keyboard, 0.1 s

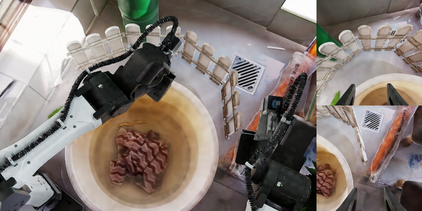R 215 753 109, 8 90 43, 99 0 -17, 41. L 13 781 285, 44 74 51, 76 0 -65, 48. Camera 1016, 0 97 24, 100 0 0

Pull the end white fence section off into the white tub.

R> a2 f5 w12 q2 x1 L> d12 f3 w4 i1 l1 x1
